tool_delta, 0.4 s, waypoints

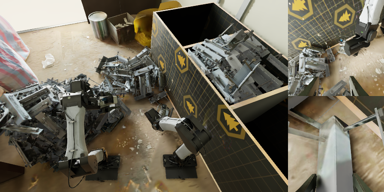R 141 946 445, 31 75 59, 93 -10 -36, 56. L -125 625 380, 86 41 32, 13 42 -90, 47. Camera 964, 1 83 56, 100 -1 0

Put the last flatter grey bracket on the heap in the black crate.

R550493458506506507459 L500500500500500500499
